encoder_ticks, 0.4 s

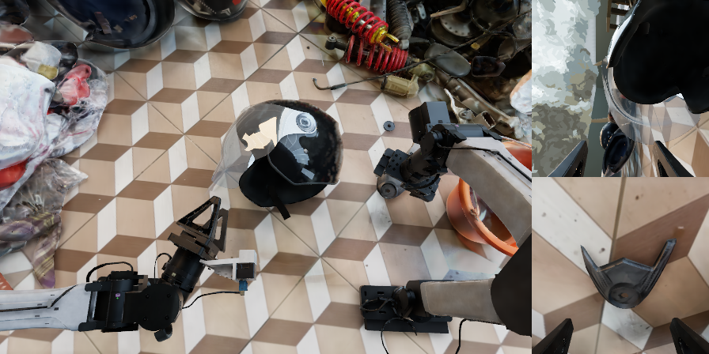R joints 2 93 59 -55 1 32, 277 -304 61, 2 -1 -100, -51 -86 0, 89. L joints -86 42 16 14 -63 72, 164 99 221, 91 -39 -9, -14 -8 -99, 61. Camera 57 0 731, 32 2 -95, 3 -100 -2
2069,3107,2720,1426,2060,2412,89,1066,2525,2233,2206,1335,2864,61

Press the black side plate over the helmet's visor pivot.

2069,3107,2720,1426,2060,2412,88,1188,2696,2176,2603,1603,3166,60
